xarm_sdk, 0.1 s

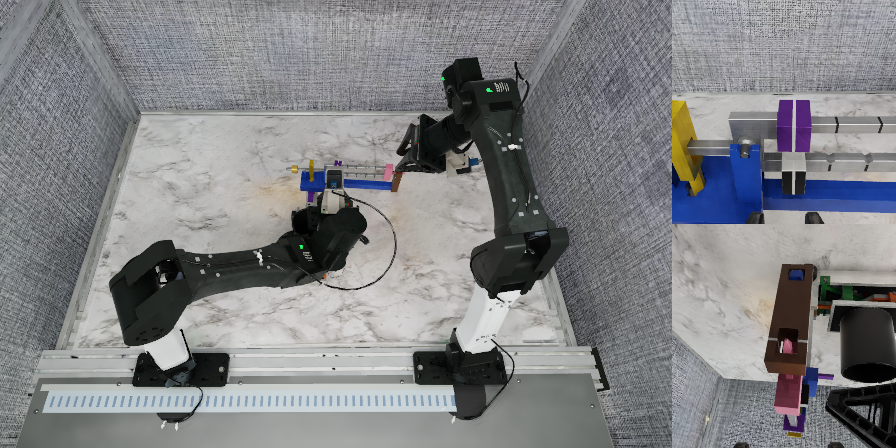R 362 -166 280, 17 53 -83, -98 13 -12, 35. L 331 -30 215, 97 -6 -22, -5 -100 2, 19. Camera -144 -15 923, 48 -2 -87, -1 -100 2
right.set_servo_cartesian([361.6, -165.6, 279.7, -171.8, 33.2, -92.7])
right.set_gripper_position(324)
left.set_servo_cartesian([331.4, -29.6, 214.9, 174.7, -77.4, 2.1])
left.set_gripper_position(177)

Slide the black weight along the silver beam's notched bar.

right.set_servo_cartesian([361.5, -165.6, 279.7, -171.7, 33.3, -92.7])
right.set_gripper_position(316)
left.set_servo_cartesian([334.3, -34.5, 218.6, 171.9, -78.0, 3.5])
left.set_gripper_position(175)
